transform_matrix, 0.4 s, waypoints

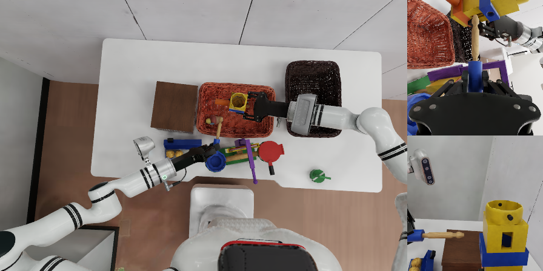R 430 4 259, 18 88 -43, 98 -13 14, 44. L 296 90 270, 44 -84 -31, -17 -42 89, 17. Camera 275 115 955, 8 1 -100, 5 -100 -1
right matrix: -0.069 0.981 0.182 0.430 0.450 -0.132 0.883 0.004 0.890 0.142 -0.433 0.259; gripper: 0.044
left matrix: 0.881 -0.165 0.443 0.296 0.345 -0.417 -0.841 0.090 0.324 0.894 -0.310 0.270; gripper: 0.017

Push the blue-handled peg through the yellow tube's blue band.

right matrix: -0.069 0.981 0.182 0.430 0.451 -0.132 0.883 0.004 0.890 0.143 -0.433 0.259; gripper: 0.000
left matrix: 0.884 -0.172 0.435 0.296 0.341 -0.401 -0.850 0.079 0.321 0.900 -0.295 0.274; gripper: 0.000
